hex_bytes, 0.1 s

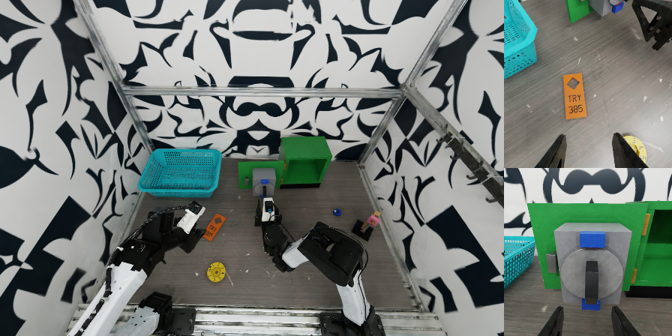R 61 735 447, -10 -1 100, 100 0 10, 45. L -176 687 310, 41 71 57, 81 0 -58, 45. Camera 873, 1 76 65, 100 -1 0

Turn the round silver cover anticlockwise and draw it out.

8017FF8427EC8037FE857800800800800800800897
